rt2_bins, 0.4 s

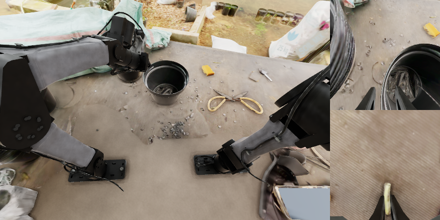R 126 -508 23, 11 -30 -95, -95 -32 0, 10. L 393 48 151, 56 -40 -73, -38 -90 20, 30. Camera -85 -7 555, 52 -4 -85, -5 -100 1

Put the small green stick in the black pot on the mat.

0 139 141 163 127 128 134 255 97 163 175 146 133 136 173
